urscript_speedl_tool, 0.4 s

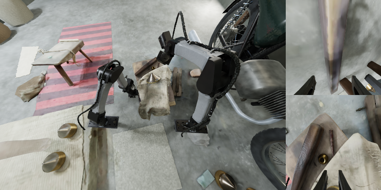R 137 490 504, -5 88 46, 89 25 -38, 20. L -86 817 346, 50 86 -5, 86 -50 12, 61. Camera 884, -2 92 40, 100 3 0

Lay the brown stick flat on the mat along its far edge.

speedl(in_tool([0.000, 0.000, 0.000, 0.00, 0.00, 0.00]), a=5) # right
rq_move(197) # right
speedl(in_tool([0.008, 0.002, 0.024, 0.00, 0.03, 0.01]), a=5) # left
rq_move(90) # left
